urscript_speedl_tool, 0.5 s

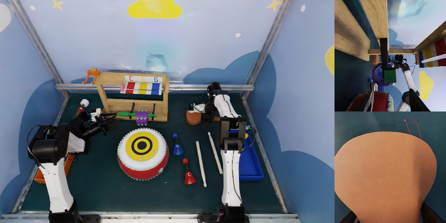R 215 869 688, -24 94 25, 7 -24 97, 81. L -255 768 586, 82 -1 58, 0 -100 -2, 50. Camera 893, 1 77 64, 100 -1 0

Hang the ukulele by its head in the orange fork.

speedl(in_tool([0.018, 0.002, -0.070, 0.01, 0.00, 0.00]), a=5) # right
rq_move(148) # right
speedl(in_tool([0.000, 0.000, 0.000, 0.00, 0.00, 0.00]), a=5) # left
rq_move(121) # left
